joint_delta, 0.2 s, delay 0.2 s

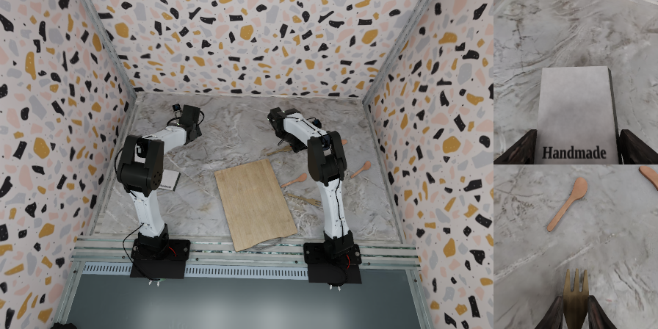R joints 23 134 107 -69 42 94, 439 -243 52, 19 -65 -73, -94 -34 5, 25. L joints -12 112 70 -14 -26 -30, 476 277 72, 60 31 -73, 45 -89 -1, 72. Camera -190 14 960, 50 -1 -87, 2 -100 2

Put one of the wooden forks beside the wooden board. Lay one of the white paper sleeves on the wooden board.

R507470394483491659486 L471366331631728768490
